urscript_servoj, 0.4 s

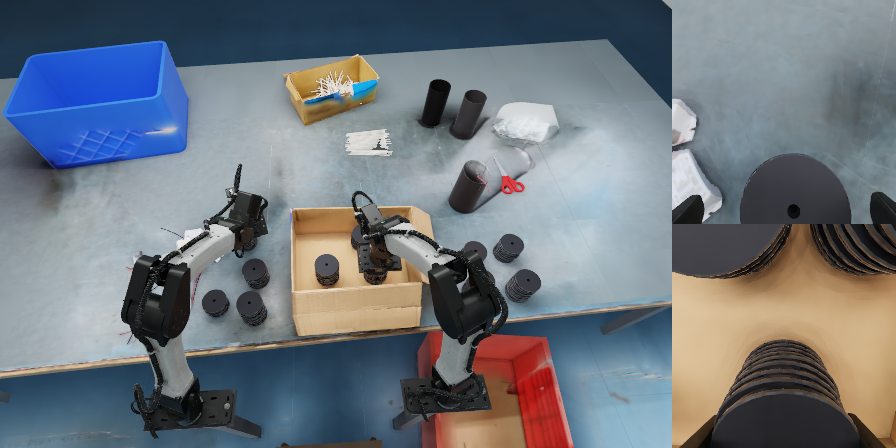R joints 24 105 72 -50 3 24, 332 -175 63, 14 0 -99, 0 -100 0, 68. L joints -20 112 78 -24 -26 -28, 470 217 96, 60 26 -76, 30 -95 -9, 94. Camera -125 -37 996, 55 -3 -84, -6 -100 0
servoj([0.4144, 1.8333, 1.2646, -0.8754, 0.0562, 0.4110]) # right
rq_move(71) # right
servoj([-0.3553, 1.9564, 1.3556, -0.4175, -0.4620, -0.4918]) # left
rq_move(0) # left

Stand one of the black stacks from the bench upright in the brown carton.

servoj([0.4136, 1.8033, 1.3862, -1.0002, 0.0598, 0.4097]) # right
rq_move(183) # right
